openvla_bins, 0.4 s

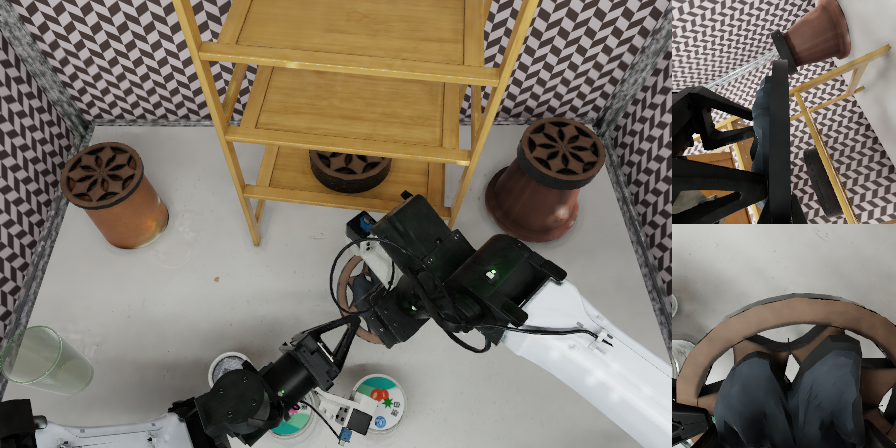R 70 99 658, -27 20 94, 74 -58 34, 73. L 19 133 658, 73 -58 36, -30 21 93, 9. Camera 830, -1 -51 -86

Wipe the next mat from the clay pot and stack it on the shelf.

105 98 129 128 129 129 87 131 131 128 129 128 128 0
